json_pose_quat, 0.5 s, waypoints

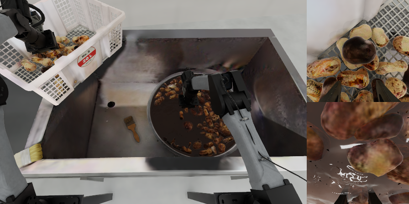R 462 -207 -281, -2 0 -100, 2 -100 0, 25. L 592 417 44, 49 9 -87, 26 -96 5, 53. Camera 56 -4 552, 47 -2 -88, -2 -100 1
{"right": {"position": [0.462, -0.207, -0.281], "rotation": [0.002, 1.000, 0.008, -0.008], "gripper": 0.025}, "left": {"position": [0.592, 0.417, 0.044], "rotation": [0.011, -0.956, -0.133, -0.260], "gripper": 0.053}}

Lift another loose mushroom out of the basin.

{"right": {"position": [0.458, -0.210, -0.283], "rotation": [0.001, 1.000, -0.002, -0.014], "gripper": 0.016}, "left": {"position": [0.548, 0.401, 0.150], "rotation": [0.012, -0.941, -0.139, -0.308], "gripper": 0.049}}
